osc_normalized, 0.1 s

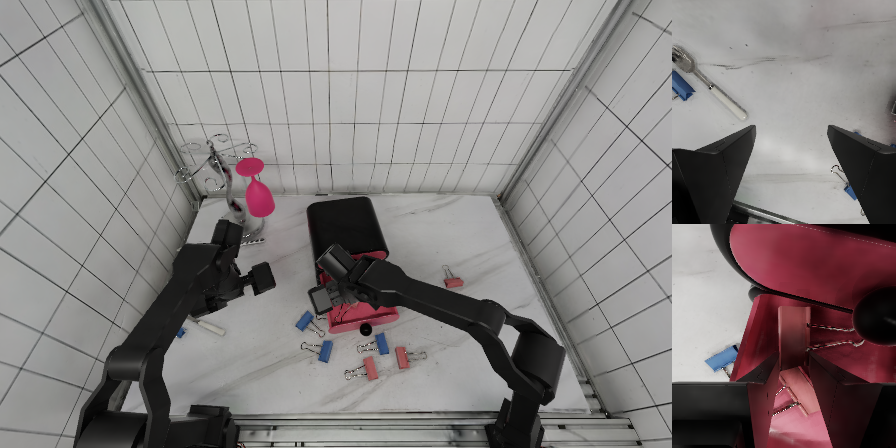R 316 44 112, 45 22 -87, 42 -91 -1, 22. L 279 292 136, 19 4 -98, 39 -92 4, 67. Camera -41 58 802, 64 0 -77, 0 -100 0

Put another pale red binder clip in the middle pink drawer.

[0.015, 0.009, -0.030, -0.009, 0.002, -0.007, 0.75, 0.000, 0.000, 0.000, 0.000, 0.000, 0.000, -0.58]
